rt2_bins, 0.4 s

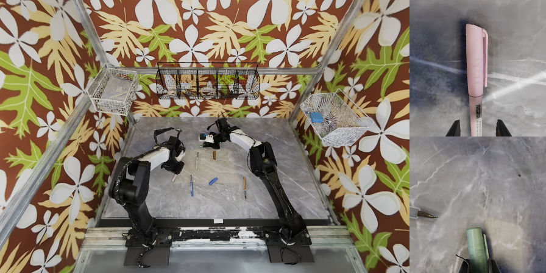R 507 50 20, 11 69 -71, 97 7 22, 12. L 322 214 37, 13 -8 -99, -41 -91 2, 29. Camera -119 67 884, 63 -1 -78, -1 -100 0

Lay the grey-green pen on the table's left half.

0 129 130 155 133 121 132 255 128 128 128 128 128 128 172
